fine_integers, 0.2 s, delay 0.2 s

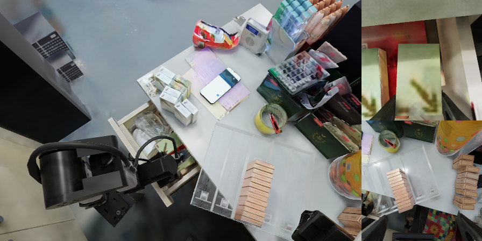R 273 -243 766, 48 2 -88, 2 -100 -2, 92. L 218 91 383, 51 -18 -84, -34 -94 -1, 56. Camera 150 -1 1218, 25 20 -95, 64 -77 0
27304,-24340,76618,-30246,-165,-7689,9180,21779,9074,38281,28858,-5154,8438,5592

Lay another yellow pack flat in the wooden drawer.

27314,-24338,76626,-30245,-181,-7701,9180,21804,9024,38307,28852,-5322,8396,5378
